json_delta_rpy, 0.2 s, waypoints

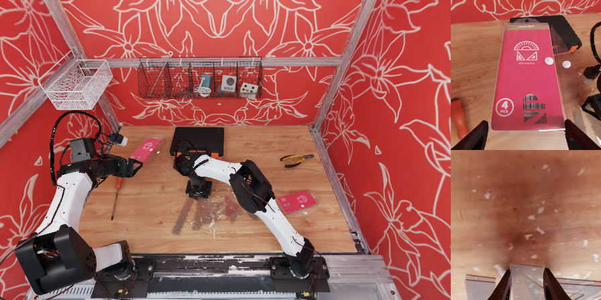R 273 56 13, -1 -1 -100, -9 -100 2, 35. L 316 309 207, 68 -35 -64, -33 -93 15, 80. Camera -197 -51 848, 67 0 -74, -1 -100 0

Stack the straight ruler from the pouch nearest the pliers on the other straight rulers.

{"right": {"position": {"x": 3.9, "y": -0.8, "z": -3.0}, "rotation": {"roll": 0.5, "pitch": 0.0, "yaw": 0.5}, "grip": 0.28}, "left": {"rotation": {"roll": 0.0, "pitch": 0.1, "yaw": -0.1}, "grip": 0.42}}
